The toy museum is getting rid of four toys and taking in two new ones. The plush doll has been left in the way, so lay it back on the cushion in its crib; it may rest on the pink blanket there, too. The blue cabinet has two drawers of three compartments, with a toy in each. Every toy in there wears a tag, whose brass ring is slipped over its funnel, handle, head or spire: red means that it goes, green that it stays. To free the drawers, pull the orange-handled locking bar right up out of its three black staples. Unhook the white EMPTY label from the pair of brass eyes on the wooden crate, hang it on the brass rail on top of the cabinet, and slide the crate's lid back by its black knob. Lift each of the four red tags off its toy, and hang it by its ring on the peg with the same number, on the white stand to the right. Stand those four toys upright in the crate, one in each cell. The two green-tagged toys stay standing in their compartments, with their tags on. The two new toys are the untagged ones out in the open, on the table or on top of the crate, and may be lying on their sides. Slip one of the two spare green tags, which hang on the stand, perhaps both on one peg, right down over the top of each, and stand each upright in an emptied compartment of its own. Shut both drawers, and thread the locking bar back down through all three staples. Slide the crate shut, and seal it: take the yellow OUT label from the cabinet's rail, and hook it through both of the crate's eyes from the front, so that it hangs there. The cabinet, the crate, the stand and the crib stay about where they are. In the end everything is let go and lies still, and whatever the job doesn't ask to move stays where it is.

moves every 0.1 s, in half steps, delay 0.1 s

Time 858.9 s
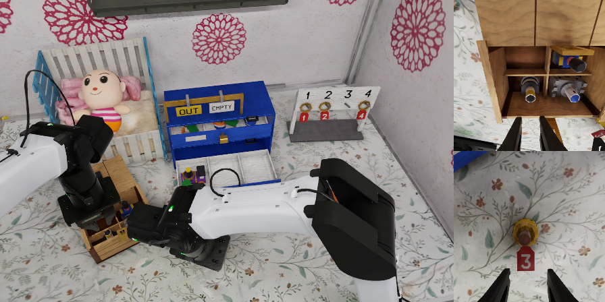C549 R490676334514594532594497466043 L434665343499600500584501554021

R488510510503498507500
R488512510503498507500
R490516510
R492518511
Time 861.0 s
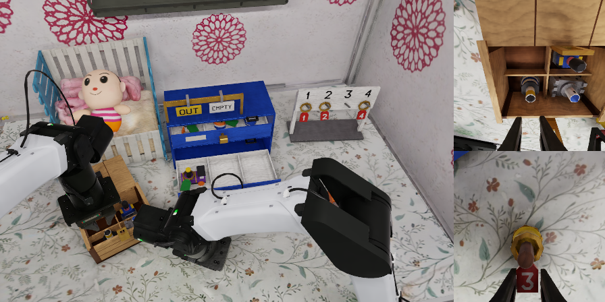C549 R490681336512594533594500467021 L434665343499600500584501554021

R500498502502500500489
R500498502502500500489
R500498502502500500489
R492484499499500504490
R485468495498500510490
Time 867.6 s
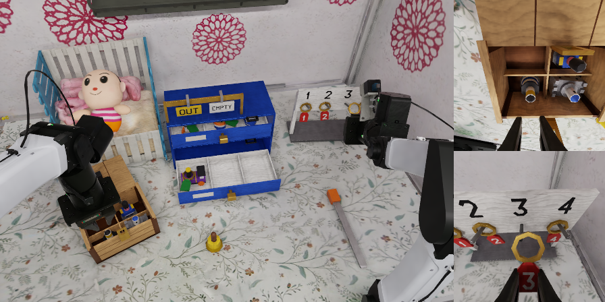C549 R579655413500549587600499501021 L434665343499600500584501554021

R487468514516490501490
R490470512514492500490
R494478509510494500490
R497486506506496501490
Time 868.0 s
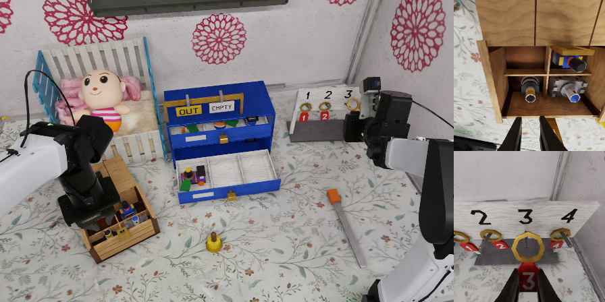C549 R577653415497545589600499504021 L434665343499600500584501554021

R500492502
R500496502
hold
hold
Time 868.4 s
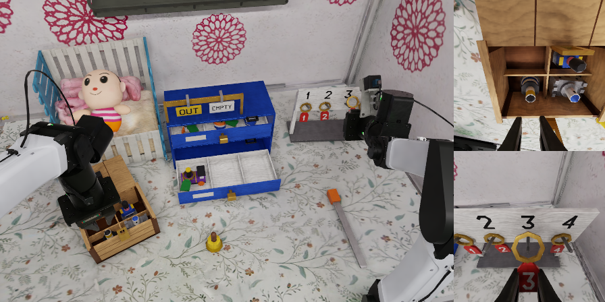C549 R577652415495543590600500505021 L434665343499600500584501554021

hold
R498508502
R493516503496500497490
R493516503
R495524503
R497524504
R497524504
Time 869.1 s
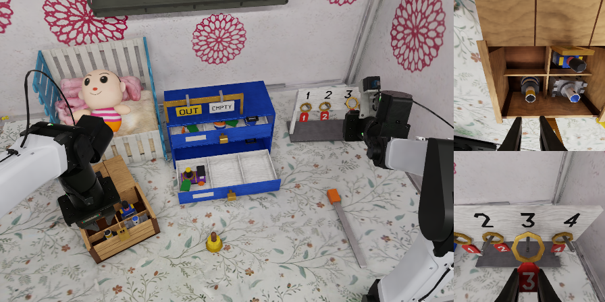C549 R577653416495543590600500506021 L434665343499600500584501554021

R497526506
R497526506
R497528508496500499490
R497524506
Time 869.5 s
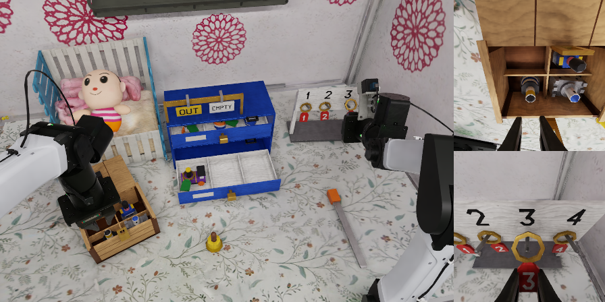C549 R577656417495543590600500506021 L434665343499600500584501554021

R497516504
R497508504
R500504502
R500504502
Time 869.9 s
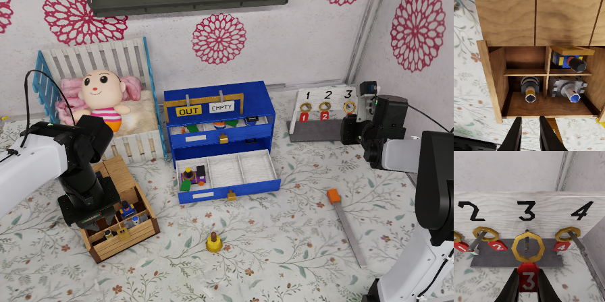C549 R577658417495544589600500506021 L434665343499600500584501554021

R500504502
R498504502
R498504502
hold
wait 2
